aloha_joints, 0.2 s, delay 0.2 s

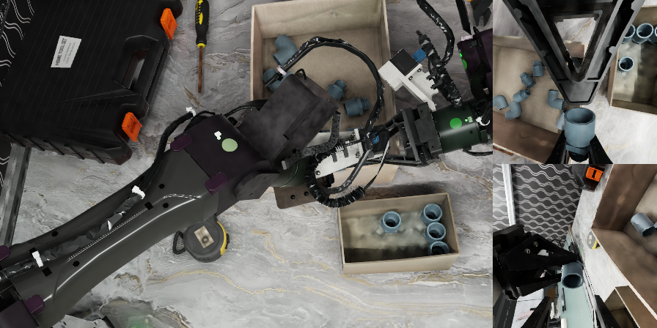R joints 18 101 64 -33 -73 8, 281 -46 174, -20 94 -27, 27 -21 -94, 42. L joints -46 91 74 -45 2 33, 267 18 165, 31 -35 -88, -94 -22 -24, 23. Camera -1 -5 868, 35 16 -92, 6 -99 -15
[-0.809, 1.590, 1.290, -0.781, 0.027, 0.576, 0.24, 0.310, 1.759, 1.125, -0.579, -1.278, 0.139, 0.44]

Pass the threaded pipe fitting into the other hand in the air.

[-0.811, 1.581, 1.283, -0.765, 0.031, 0.579, 0.13, 0.311, 1.768, 1.138, -0.599, -1.289, 0.114, 0.45]
